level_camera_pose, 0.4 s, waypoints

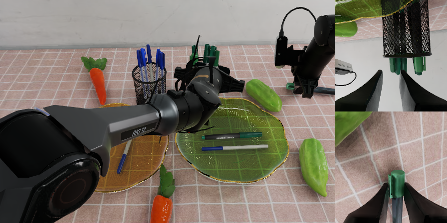R 340 494 589, 7 94 32, 21 -33 92, 22. L 93 389 526, 25 33 91, -95 -7 29, 24. Camera 517, -2 70 71, 100 3 0
R585623397507594532521467592022 L523597381525533591405493529024

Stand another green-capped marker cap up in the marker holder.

R577603396503587549538453580011 L517595368537544582429457556024
